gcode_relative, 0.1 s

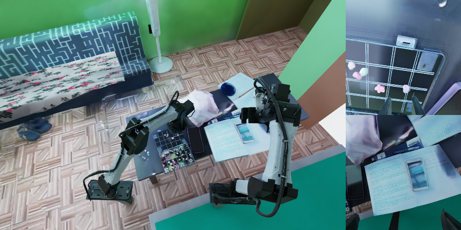R 277 -349 310, 47 1 -88, 2 -100 0, 92. L 327 -19 41, -1 0 -100, 52 -85 -1, 21. Camera -142 -20 993, 52 2 -85, 3 -100 -1

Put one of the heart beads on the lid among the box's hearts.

T2 G91 G1 X-0.5 Y0.2 Z-2.4 A0.2 B0.0 C0.4 S20.5
